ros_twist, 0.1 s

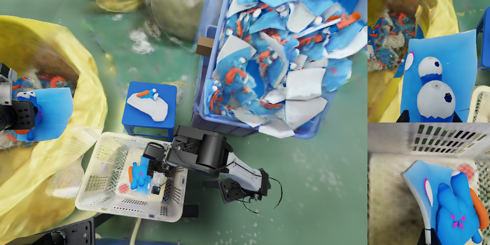R 128 29 411, -30 47 -83, 43 85 32, 3. L 368 314 780, 60 14 -79, -11 -96 -25, 40. Camera 92 -23 1194, 34 -20 -92, -25 -96 12

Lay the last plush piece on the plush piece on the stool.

right_twist: {linear: {x: -0.016, y: 0.013, z: 0.153}, angular: {x: -0.17, y: 0.00, z: -0.36}}
right_gripper: {position: 0.000}
left_twist: {linear: {x: 0.000, y: 0.000, z: 0.000}, angular: {x: 0.00, y: 0.00, z: 0.00}}
left_gripper: {position: 0.000}
